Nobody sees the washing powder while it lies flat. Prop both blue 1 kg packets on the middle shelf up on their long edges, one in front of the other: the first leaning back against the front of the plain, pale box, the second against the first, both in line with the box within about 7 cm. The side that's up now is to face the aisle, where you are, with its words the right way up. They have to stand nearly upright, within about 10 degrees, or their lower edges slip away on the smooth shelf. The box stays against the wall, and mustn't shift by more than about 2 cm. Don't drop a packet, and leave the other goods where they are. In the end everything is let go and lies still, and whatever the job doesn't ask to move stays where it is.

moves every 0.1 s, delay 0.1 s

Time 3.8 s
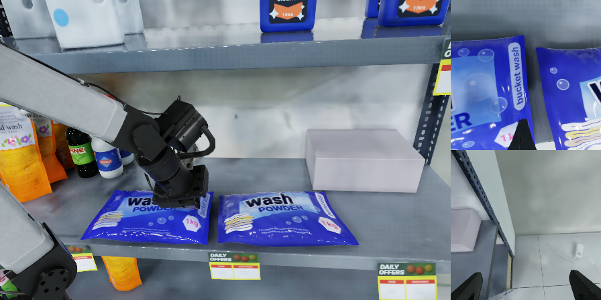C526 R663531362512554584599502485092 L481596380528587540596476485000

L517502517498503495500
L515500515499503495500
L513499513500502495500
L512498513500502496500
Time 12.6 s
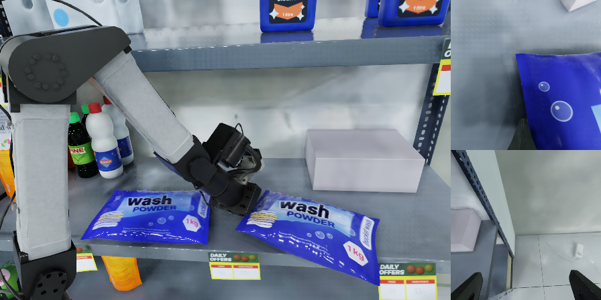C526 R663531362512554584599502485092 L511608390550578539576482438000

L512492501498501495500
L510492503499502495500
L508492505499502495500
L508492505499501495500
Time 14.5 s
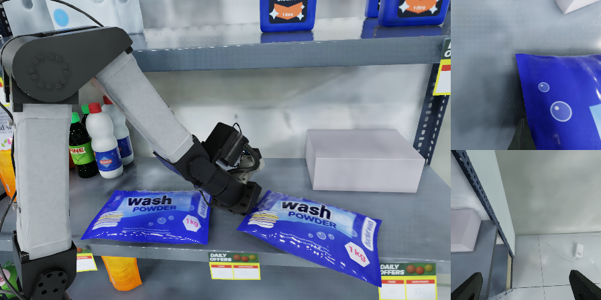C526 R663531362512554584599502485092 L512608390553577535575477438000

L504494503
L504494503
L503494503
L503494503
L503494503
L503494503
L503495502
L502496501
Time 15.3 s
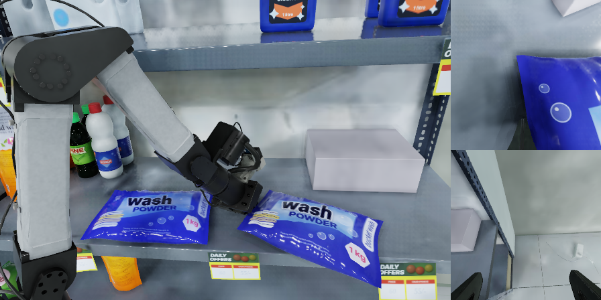C526 R663531362512554584599502485092 L512607390554576536575477438000

L501497501
L501497501
L501497501
L501497501
L500498501
L500498500
L500498500
L500498500
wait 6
L507496495
L514495490500500499500
L520495482497498496500
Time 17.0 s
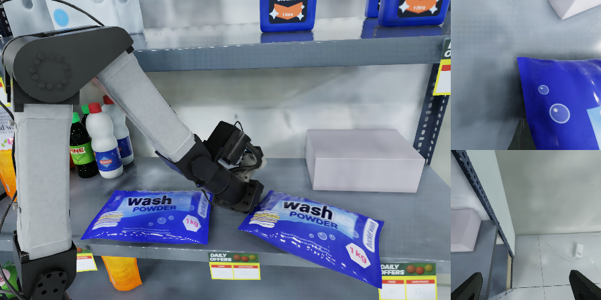C526 R663531362512554584599502485092 L514607390554576537575477438000

L522496476494495494500
L516498473490490492500
L511498472488487490500
L505499472486484489500
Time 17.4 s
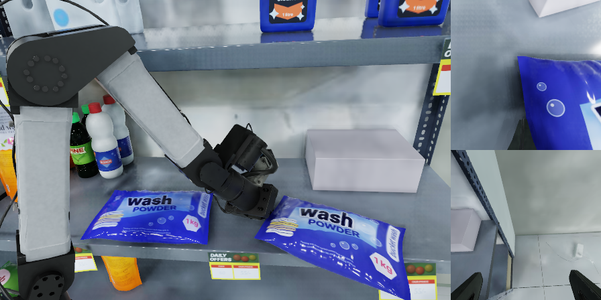C526 R663531362512554584599502485092 L521605382557574536576470442000

L498504471484483489500
L495508472482482490500
L495509473482481491500
L497508472482481491500
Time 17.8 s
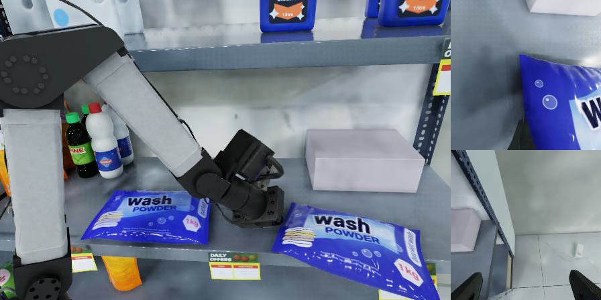C526 R663531362512554584599502485092 L524604373561571535579452461000

L498507470482482491500
L500506472482482490500
L502505475483481489500
L504505477483480489500
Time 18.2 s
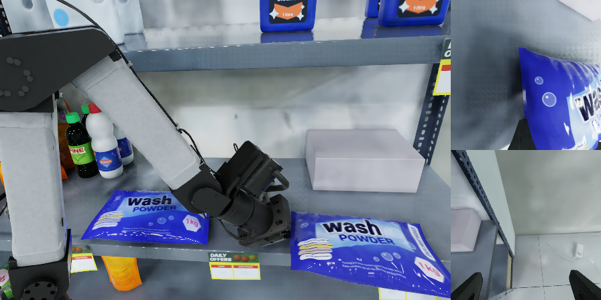C526 R663531362512554584599502485092 L526604363563570533577440479000

L505505477483480490500
L508507479484480490500
L508510481484480491500
L508513484485482493500
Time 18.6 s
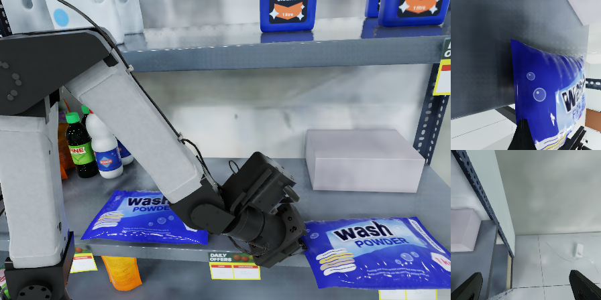C526 R663531362512554584599502485092 L532602351570564530567425503000

L506518491486482496500
L506521494488483498500
L506523494488485499500
L488526497492488502500
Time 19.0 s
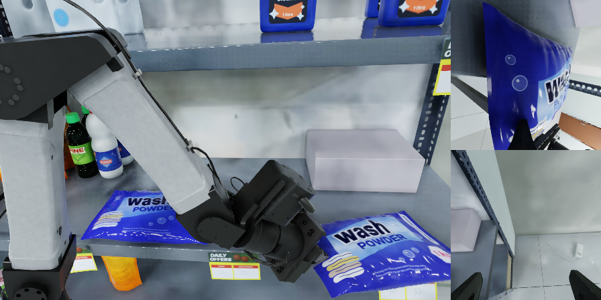C526 R663531362512554584599502485092 L538600346573561531558421520000

L473529501496491505500
L468531505499493508500
L470526501502494506520
L473521497504496503520
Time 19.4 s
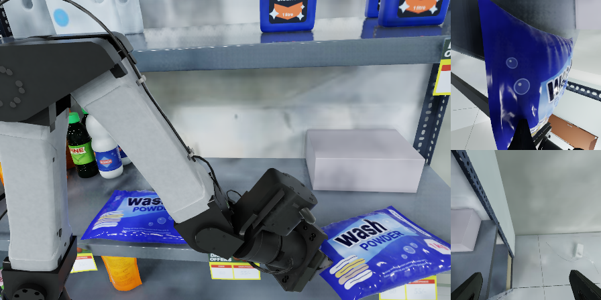C526 R663531362512554584599502485092 L538601343575558531552419527003

L474520494504496503513
L475520497504496504500
L479517503504495504500
L481514506505495502536
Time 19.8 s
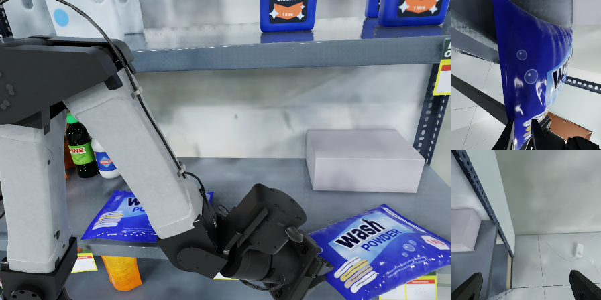C526 R663531362512554584599502485092 L535601338578553532547416525019

L482513506506494500536
L481515504507495500516
L480520505507495502500
L479525508507494504531
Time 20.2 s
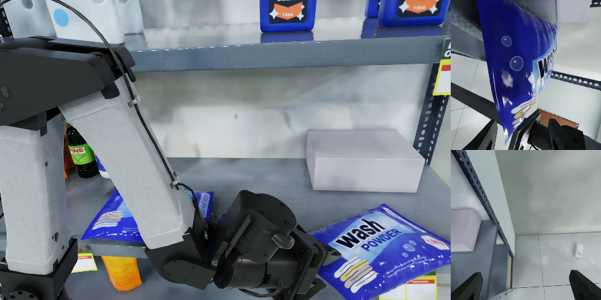C526 R663531362512554584599502485092 L536597336584543533537410523054

L479527509507494505531
L480527510506495507515
L481528511505495509500
L482527511505496510500
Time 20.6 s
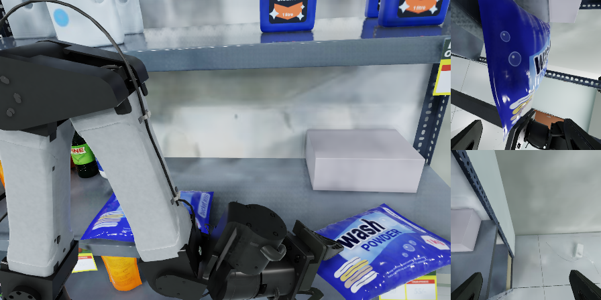C526 R663531362512554584599502485092 L535597336586537536531407522085

L482526511505496510500
L482526510504496510500
L482526510504496510500
L486520508504497508500
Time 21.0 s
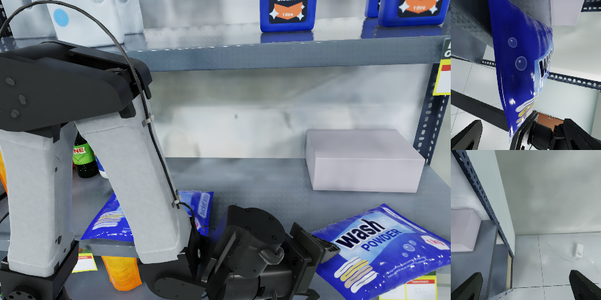C526 R663531362512554584599502485092 L534599336584539537533408521085

L492511507503498505500
L496505505501499503500
L498503502
L499502501
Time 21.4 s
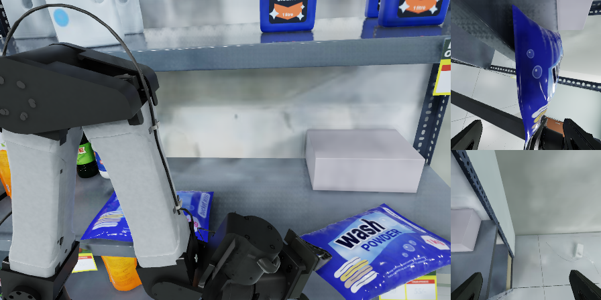C526 R663531362512554584599502485092 L531603337582542540538409519085

hold
hold
L511502505501501498500
L522504508502501495500
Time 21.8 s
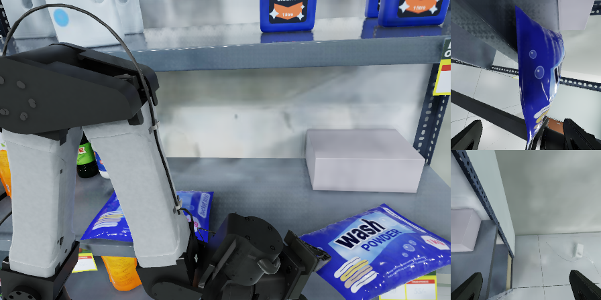C526 R663531362512554584599502485092 L531603338581543540539410519085

L532504510503503493500
L538500508504504491500
L539499508504505491500
L539501507504506492500
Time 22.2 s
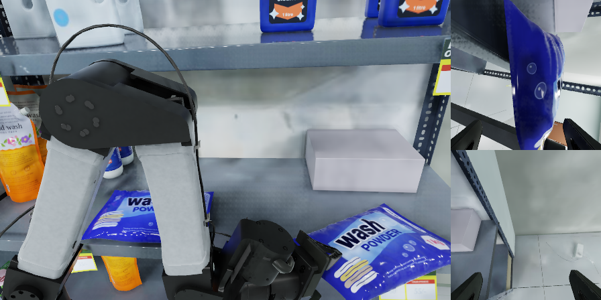C526 R663531362512554584599502485092 L539606342583536542533407515085

L528497503503505493460
L517493499502504494460
L510491496501504495460
L505498496501503498460
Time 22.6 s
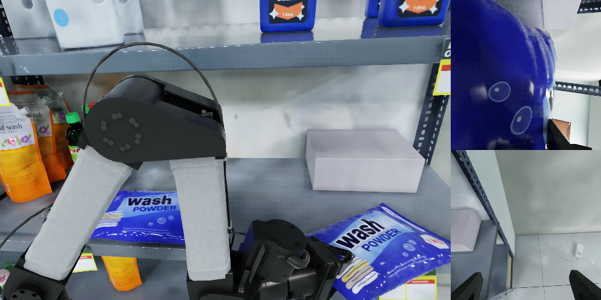C526 R663531362512554584599502485092 L546605345587528542525404512044

L505498496501503498460
L505496496502503497461
L505494496502503496462
L505493496502503496463
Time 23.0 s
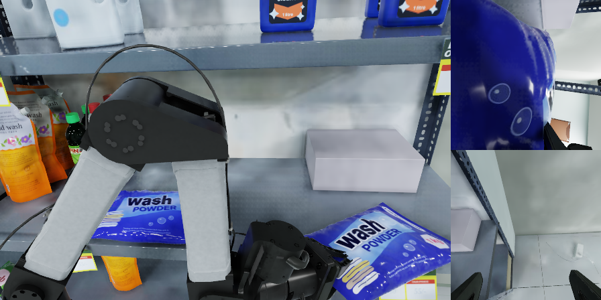C526 R663531362512554584599502485092 L546605345587526542524404510037

L508484503503504495463
L511475510504505494490
L513467517506505493490
L516459521507505491490
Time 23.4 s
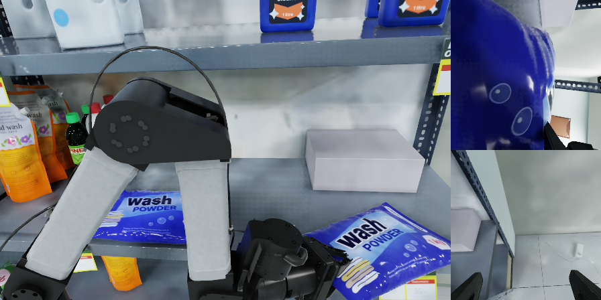C526 R663531362512554584599502485092 L547605346589526538525403508037

L515459517506503491490
L514460514506501491490
L513460510506499490490
L513461509506498490490
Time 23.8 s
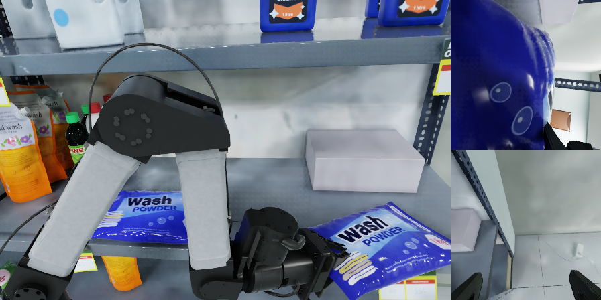C526 R663531362512554584599502485092 L547605348590527535526404508037

L513461509506498490490
L513461509506498490490
L512462508505498490490
L511464507504498490490
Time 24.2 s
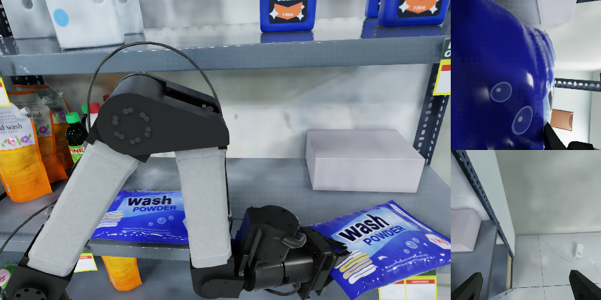C526 R663531362512554584599502485092 L548604349590527535526404505037

L511468504502498490490
L509473501501499491490
L507480499500501493465
L506483497499501493466
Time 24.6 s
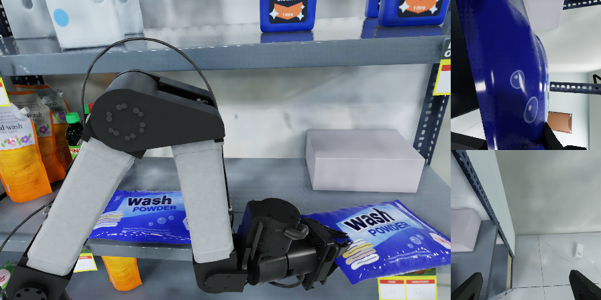C526 R663531362512554584599502485092 L549600351590523538524403502034

L506485497499501494466
L505487497499501495490
L505489497499501496490
L504492497499501496490
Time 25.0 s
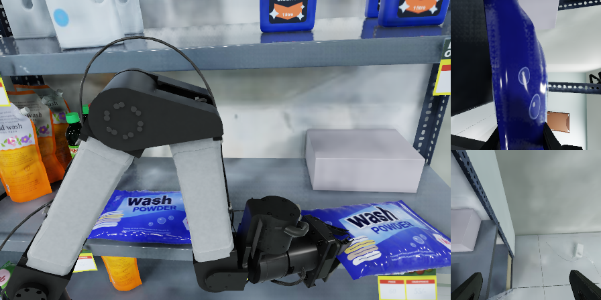C526 R663531362512554584599502485092 L549598351590521538522402502033

L503495498498501497490
L501498498
L500502498
L500503498
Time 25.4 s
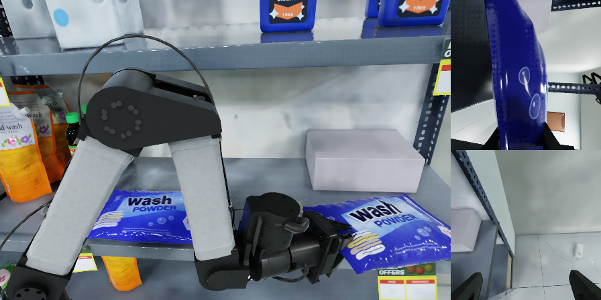C526 R663531362512554584599502485092 L550595351591517539518402503033

L500503498
L500503498
L500503499
L499502500
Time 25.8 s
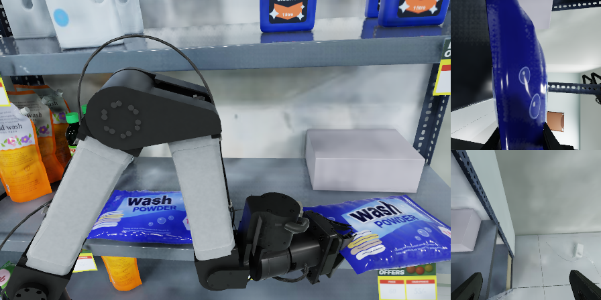C526 R663531362512554584599502485092 L550596351591518538518402503033

hold
hold
hold
hold
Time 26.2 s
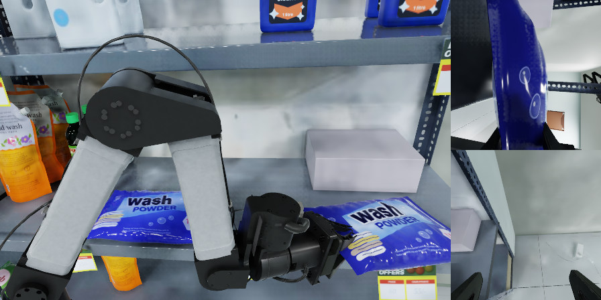C526 R663531362512554584599502485092 L551596351591518537518402503033

L502499514508501502490
L505496529516503504490
L505496527515503503490
L508496530519503504490
L509500528521505505490
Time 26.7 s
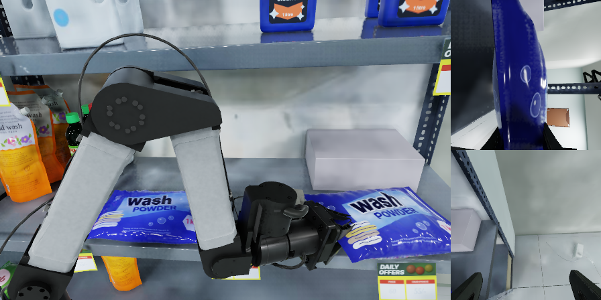C526 R663531362512554584599502485092 L552593359591515538519402492033

L513503525524509506490
L515507523526511506490
L515514519526512507490
L514520515526513509490
